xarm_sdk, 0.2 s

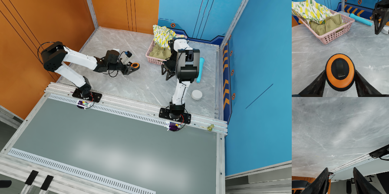R 217 -191 105, -27 26 -93, -75 -66 4, 53. L 241 40 109, 58 -66 -48, -74 -68 3, 58. Camera -461 -240 888, 52 14 -84, 26 -97 0
right.set_servo_cartesian([217.3, -190.5, 105.2, 177.6, 21.9, -49.7])
right.set_gripper_position(485)
left.set_servo_cartesian([240.9, 40.3, 109.3, 176.9, -61.4, -44.7])
left.set_gripper_position(539)

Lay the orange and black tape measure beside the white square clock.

right.set_servo_cartesian([190.5, -226.8, 95.9, 176.4, 22.4, -41.9])
right.set_gripper_position(476)
left.set_servo_cartesian([248.2, 76.0, 94.2, 176.9, -60.2, -40.9])
left.set_gripper_position(167)
